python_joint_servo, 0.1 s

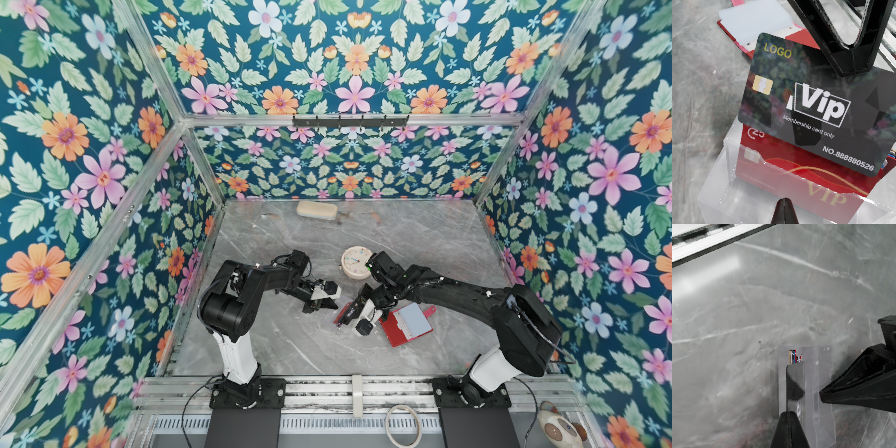R joints 45 92 57 -32 -34 -99, 185 5 106, -17 63 -76, 54 70 46, 1. L joints -20 106 49 -25 58 78, 232 72 52, -23 -82 -53, -97 24 4, 0. Camera -110 62 911, 62 0 -78, 0 -100 0
right.servo_j([0.780, 1.609, 1.002, -0.550, -0.593, -1.725])
right.gripper.move(0.001)
left.servo_j([-0.342, 1.853, 0.859, -0.441, 1.017, 1.370])
left.gripper.move(0.000)

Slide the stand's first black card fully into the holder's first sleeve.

right.servo_j([0.773, 1.531, 1.064, -0.644, -0.622, -1.731])
right.gripper.move(0.000)
left.servo_j([-0.333, 1.777, 0.890, -0.533, 1.035, 1.378])
